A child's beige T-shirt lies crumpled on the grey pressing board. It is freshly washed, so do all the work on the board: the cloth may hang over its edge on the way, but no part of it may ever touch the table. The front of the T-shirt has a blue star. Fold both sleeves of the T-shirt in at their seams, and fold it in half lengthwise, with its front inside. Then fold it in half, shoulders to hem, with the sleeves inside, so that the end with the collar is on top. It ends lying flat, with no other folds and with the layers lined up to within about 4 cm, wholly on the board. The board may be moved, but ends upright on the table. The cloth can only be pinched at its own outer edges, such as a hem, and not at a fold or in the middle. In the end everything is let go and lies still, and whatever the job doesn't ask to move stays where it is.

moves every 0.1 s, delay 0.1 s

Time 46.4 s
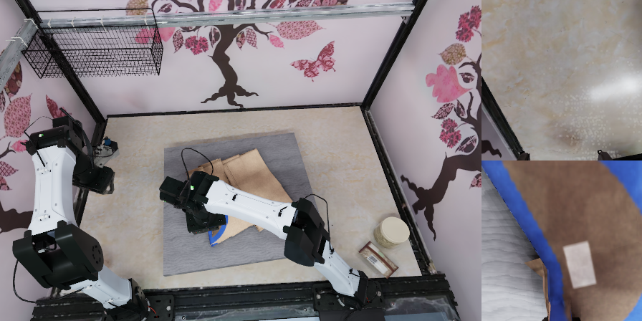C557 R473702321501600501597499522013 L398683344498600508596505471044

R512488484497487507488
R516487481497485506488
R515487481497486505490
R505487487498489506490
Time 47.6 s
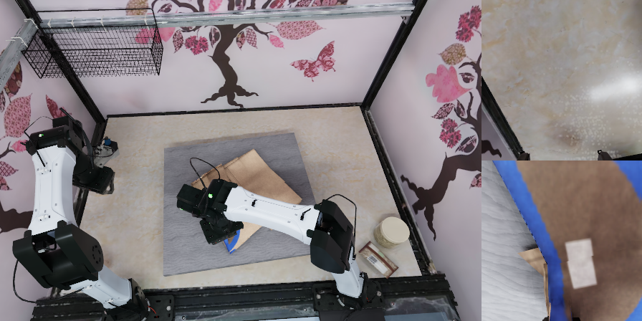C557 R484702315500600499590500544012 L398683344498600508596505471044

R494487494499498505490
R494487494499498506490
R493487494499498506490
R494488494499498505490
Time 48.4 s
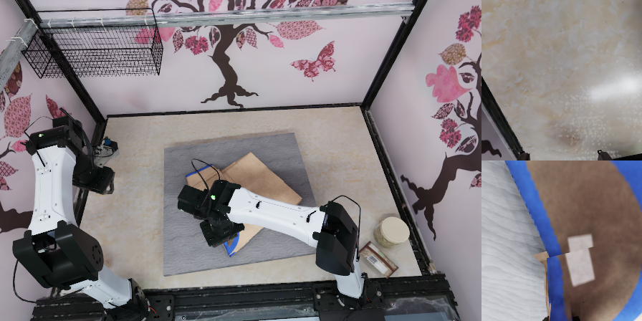C557 R484700312496600497589505546012 L398683344498600508596505471044

R497499503
R497499503
R497499503
R497499503
R497499502
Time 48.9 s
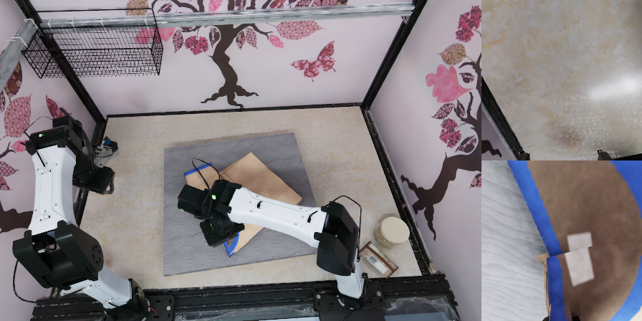C557 R484699312496600497589505546012 L398683344498600508596505471044

R498500502
hold
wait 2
R514501495500493499490
R528501490500487499490
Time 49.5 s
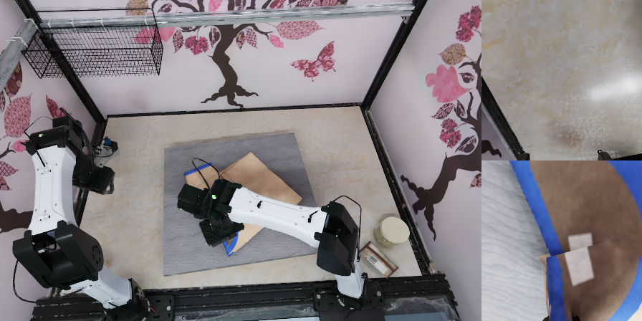C557 R483699312495600497588506546012 L398683344498600508596505471044

R531501489500486499490
R537499490500482499490
R540501493500479500490
R535506495499483498490
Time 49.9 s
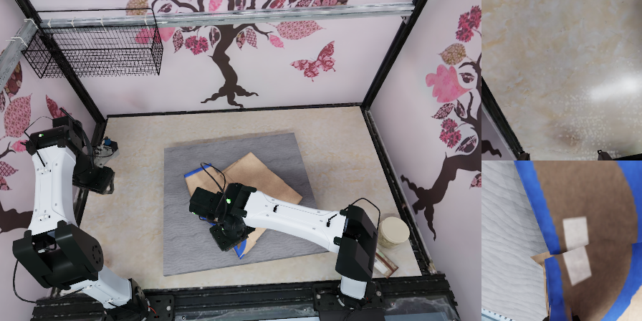C557 R493698309494600498580506560012 L398683344498600508596505471044

R538505498499481498490
R539505500499478498490
R548507501499474497490
R549505502499472497490
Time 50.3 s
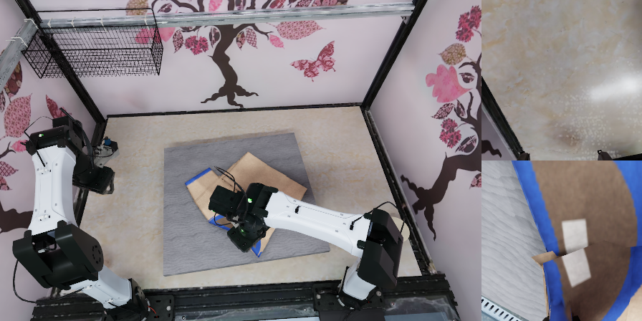C557 R504698310494600497568506573012 L398683344498600508596505471044

R548505503499470498490
R549507503498469497490
R549510505498470496490
R544511504497472496490
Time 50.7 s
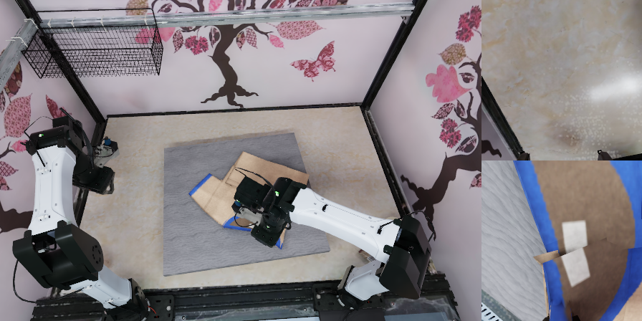C557 R518697314494600498548505588012 L398683344498600508596505471045

R535512502497476496490
R523510498497483496505
R514508495497489497500
R510507493497493497500
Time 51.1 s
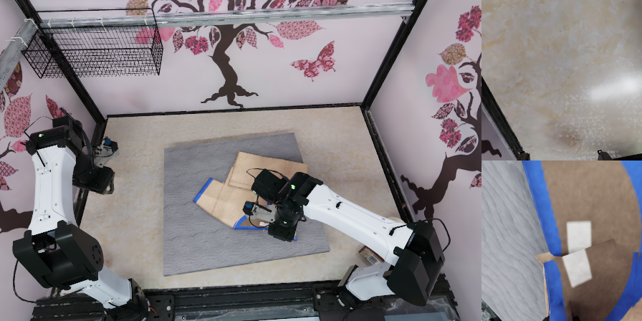C557 R524698316495600497532504595012 L398683344498600508596505471044

R509507493496496497500
R509507494496498497500
R509507494496499497514
R508506494497500497508
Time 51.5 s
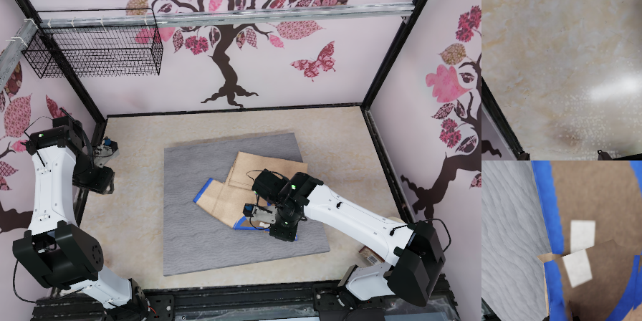C557 R525699316496600496529505596015 L398683344498600508596505471044

R505499495497500498516
R503492497498500499510
R501478499499500500512
R499465502500500501506
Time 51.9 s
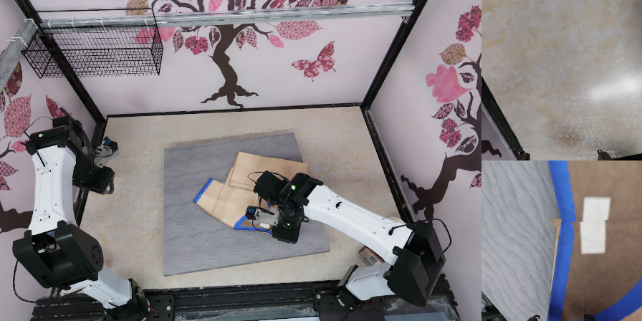C557 R527699314499600494528506596032 L398683344498600508596505471044

R497469503
R499482500
R502495497
R501497498
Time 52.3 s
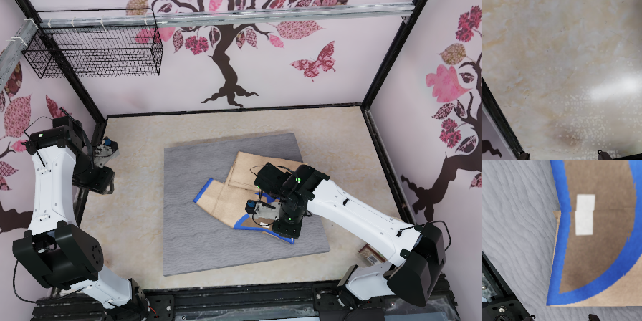C557 R527692315498600495528506596035 L398683344498600508596505471045

R499497500
R498497501
R497497502
R497498502
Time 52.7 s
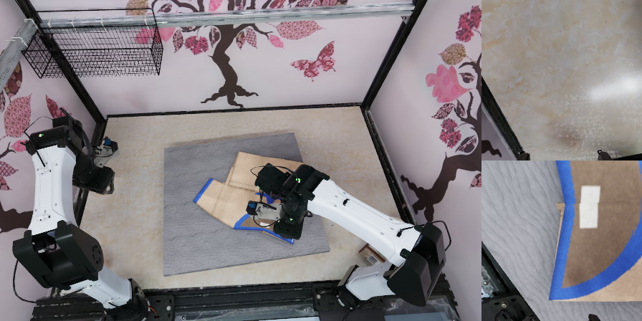C557 R527691314498600494528506596035 L398683344498600508596505471045

R497499502
hold
hold
hold
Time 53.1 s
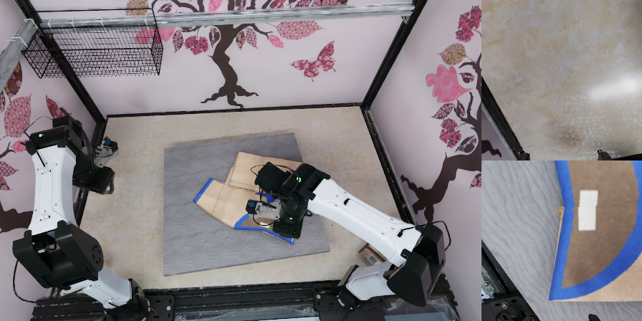C557 R527691315497600494528506596035 L398683344498600508596505471045

hold
hold
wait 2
R486497507501503501500
R473495513502504501500
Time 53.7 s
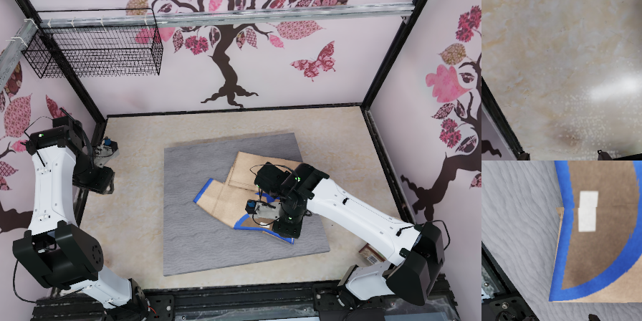C557 R526691315498600494528506596035 L398683344498600508596505471045

R463493517502506502500
R460495517502506502507
R459496517503507502507
R459497517503508502505
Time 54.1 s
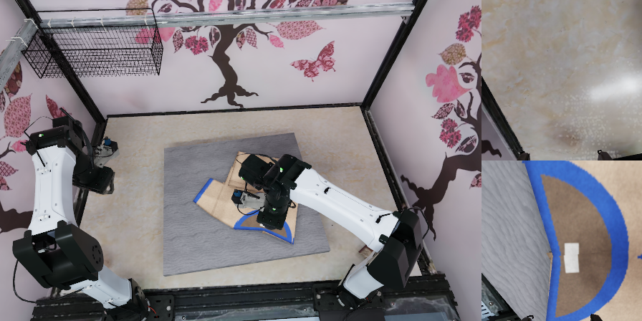C557 R514689322495600496534505594041 L398683344498600508596505471045

R458499517503508502500
R459501518503508502500
R460501518503508502500
R460504518504508501500
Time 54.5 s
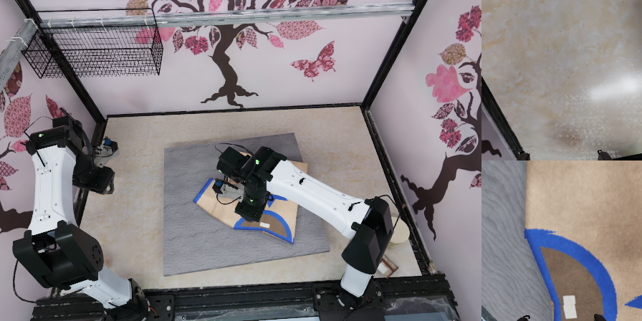C557 R500688328492600498540505591041 L398683344498600508596505471045

R459506517504508501500
R460508517504508501500
R462512517504508500500
R463515518504508500500
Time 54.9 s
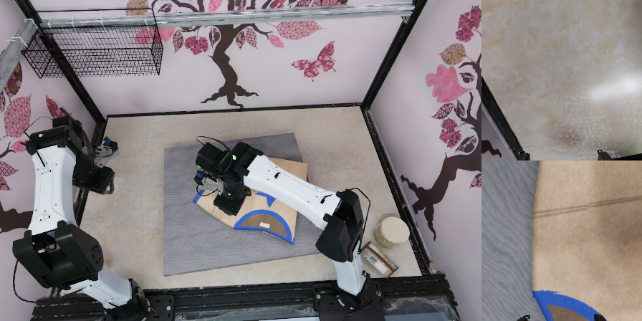C557 R486690333489599501547505588041 L398683344498600508596505471045

R464517518504508500500
R476513511503506499500
R480514509503505499500
R483513508503504499500
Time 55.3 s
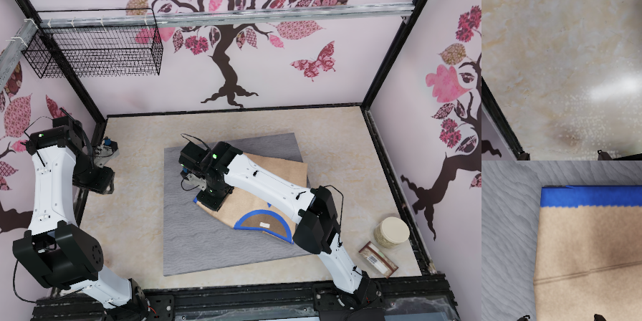C557 R477695337488599503552504585041 L398683344498600508596505471045

R481513509503504499500
R482515508503503498500
R486514506502503497500
R492510502502502497500
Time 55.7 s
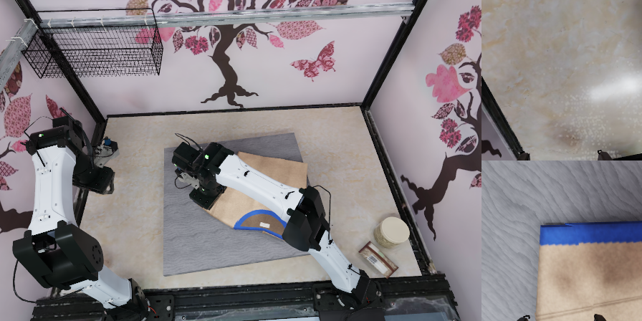C557 R471698340487599504555504584041 L398683344498600508596505471045

R496509500502501497500
R499510499501501496500
R499512499501500496500
R499515500500500495500
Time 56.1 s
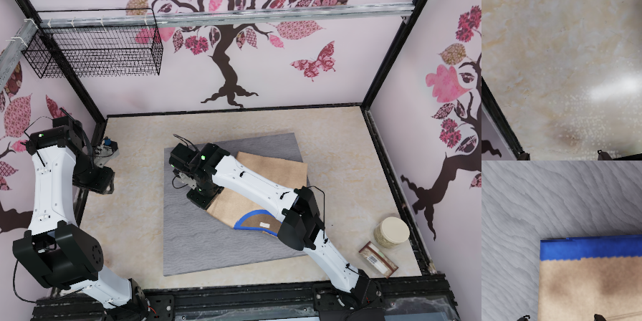C557 R470700341487599504556504583041 L398683344498600508596505471045

R498516500500500495500
R498514500500500495500
R499511499501500496500
R500507498501500497500
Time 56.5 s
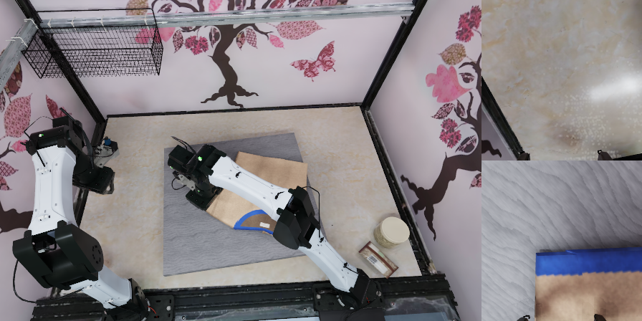C557 R469703341490599502556504583041 L398683344498600508596505471045

R500504498502499497500
R501504498502499497500
R500504498502499497500
R500504498502499497500
R500504498
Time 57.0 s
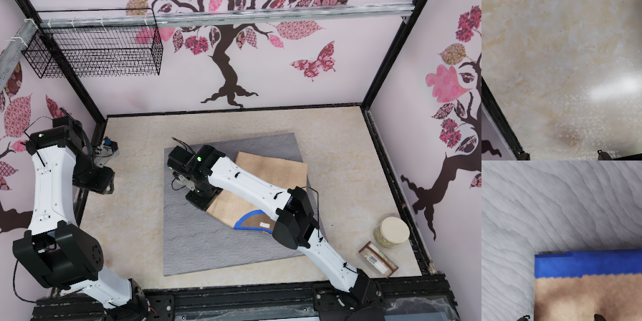C557 R469703341491600503556503583041 L398683344498600508596505471045

R501504499
R501504501
R501503501
R501503501
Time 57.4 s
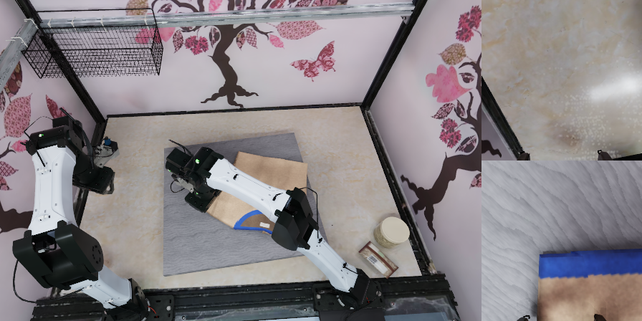C557 R469704341492600504555501583041 L398683344498600508596505471045

hold
hold
hold
R498499499498506502500
R496499497496511503500
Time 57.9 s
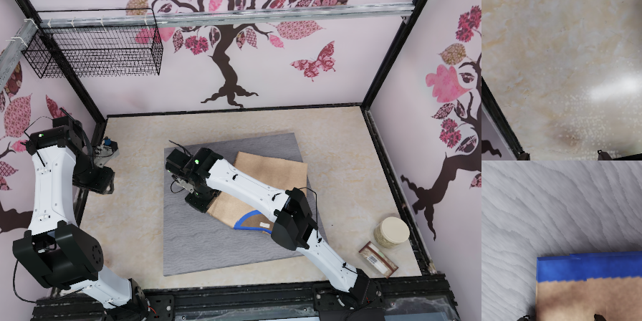C557 R469705341493600504556501583041 L398683344498600508596505471045

R496499497497509503500
R496499497497506503500
R496499497498503502500
R497499497498501502500
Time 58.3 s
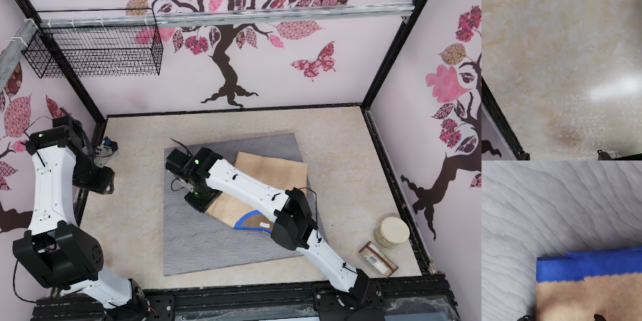C557 R469705340493600504562502578041 L398683344498600508596505471045

R496499497
R497499498
R497499498
R498500499
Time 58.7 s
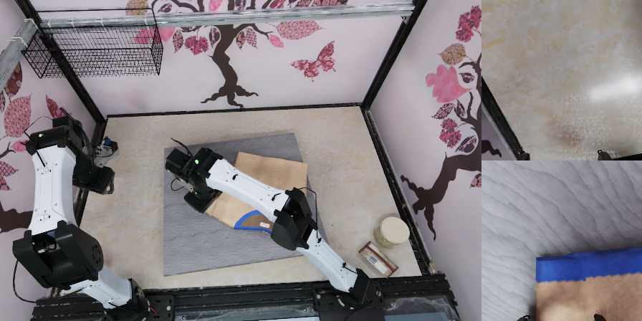C557 R468704340492600503562503578041 L398683344498600508596505471045

hold
hold
hold
hold
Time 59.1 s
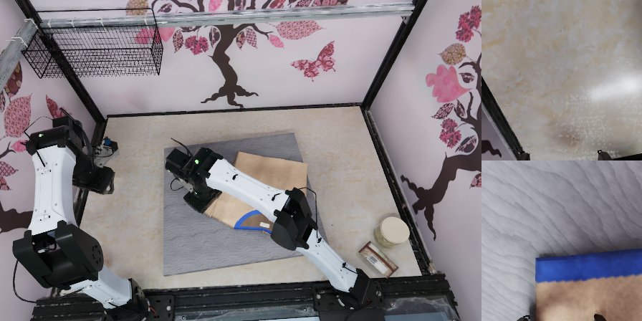C557 R468704340491600502562504578041 L398683344498600508596505471045

R498492499502501502500
R497484498504502503500
R497488498504502502500
R497491498504502501500
R497494498505502500500
R497496499505502500500
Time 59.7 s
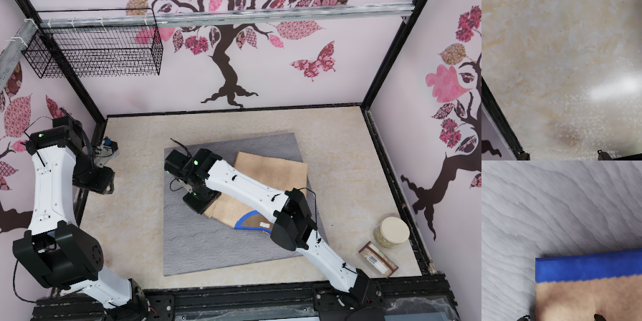C557 R467704338491600502564504577041 L398683344498600508596505471045

R498497500505502499500
R500497502504502499500
R501497502504501499500
R501497503503501500500
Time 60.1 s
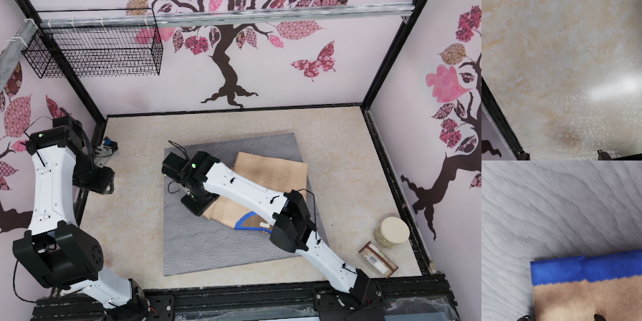C557 R467704338491600504565503576041 L398683344498600508596505471045

R501497502503500500500
R501497502503500500500
R501497502
R502497501
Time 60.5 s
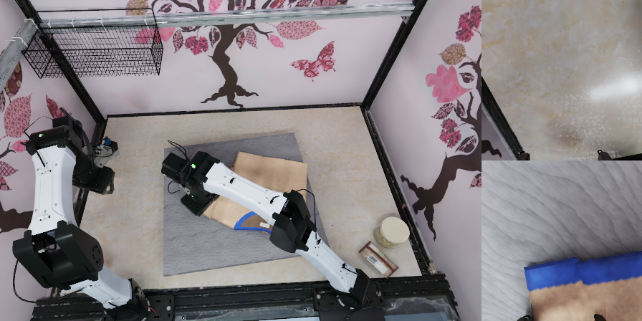C557 R466705338492599506565501576041 L398683344498600508596505471045

R502497500
R502497500
R502497500
R501497500
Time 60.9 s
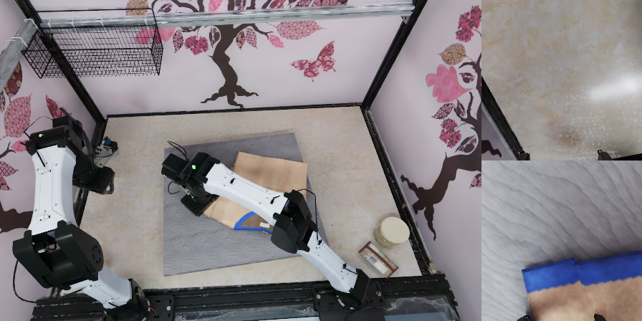C557 R467705339492599507565500576041 L398683344498600508596505471045

R501497499
R501497500
R501489499501500502506
R500481500502500504506
R500474500503500505506
R499469500504500506500
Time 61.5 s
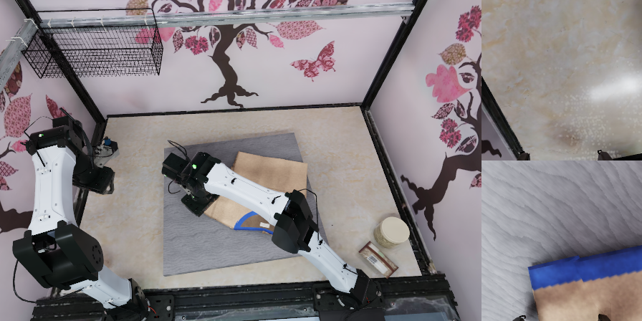C557 R467702339490599508565501576047 L398683344498600508596505471045

R499475501503500505500
R498482501502500504500
R498488501502500503500
R498491501501500503500
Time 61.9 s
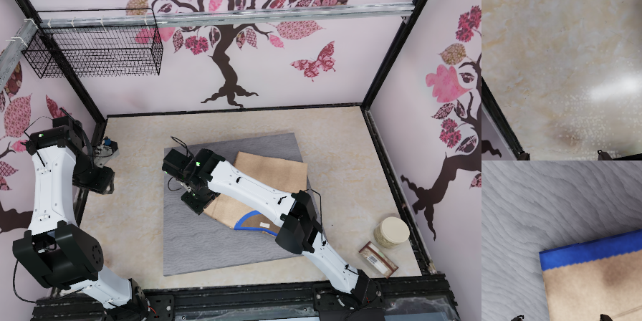C557 R467698338488599509565501576048 L398683344498600508596505471045

R498491502501500503500
R498492502
R497493501
R497494501
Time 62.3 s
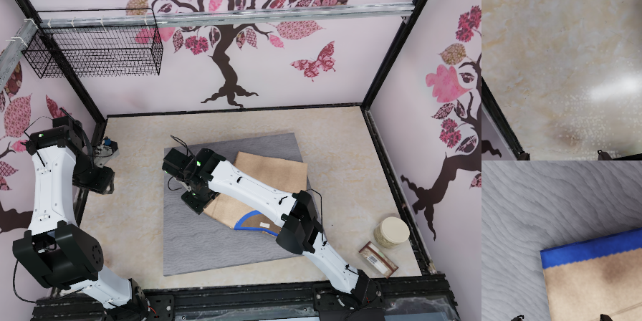C557 R467697338487599509565501576048 L398683344498600508596505471045

R497494501
R498496500
R499498499
hold
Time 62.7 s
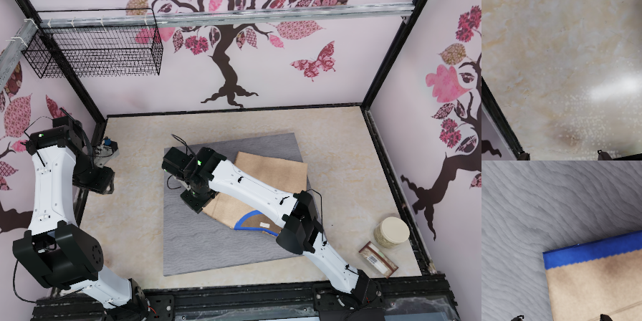C557 R467696339485598510565502576048 L398683344498600508596505471045

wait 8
R499507498499495497500
R498512496499491496500
R498513496499490496500
R498519496498492495496
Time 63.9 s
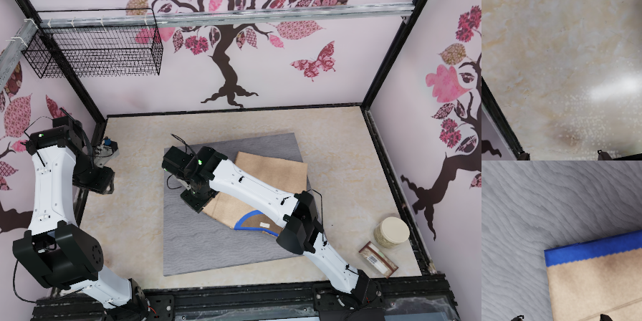C557 R467695338485598510562501579048 L398683344498600508596505471045

R498523496497495495500
R498525497497496495500
R498528498496497494500
R498530498496498494500
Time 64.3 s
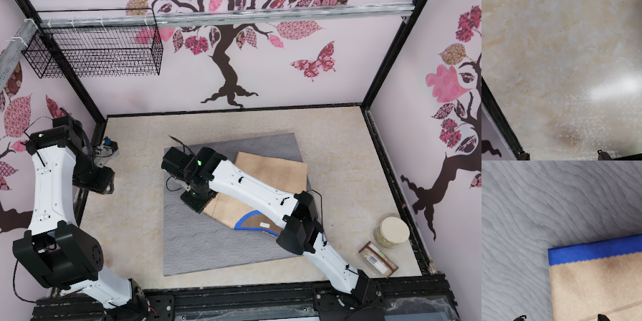C557 R467695338486598510559501580046 L398683344498600508596505471045

R497532499496498494500
R497529499496498495500
R497525499497498495500
R498523498497498496500
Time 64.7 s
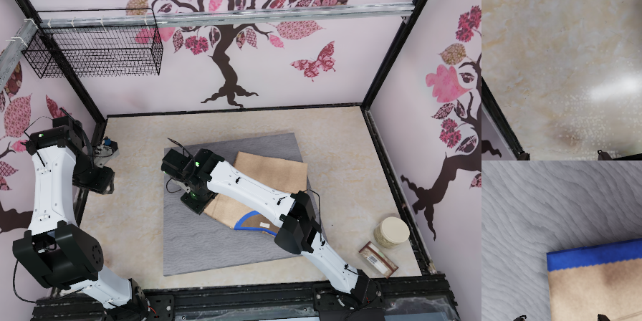C557 R466698338488599509559500581046 L398683344498600508596505471045

R498521499497498496500
R498520499498498496500
R498520499498498496500
R498517499498499497500
